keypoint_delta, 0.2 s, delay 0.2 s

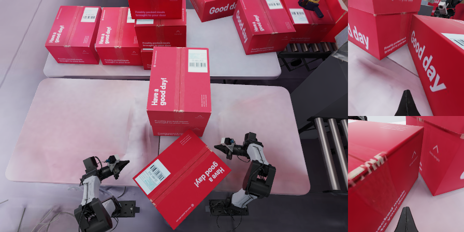R 246 1122 330, -90 36 25, 29 6 96, 0. L -245 1110 242, 83 25 49, 54 -13 -83, 0. Camera 1248, 1 91 42, 100 -1 0

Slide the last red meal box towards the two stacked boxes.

R535471436528549512533550510 L520515492519476464525480466
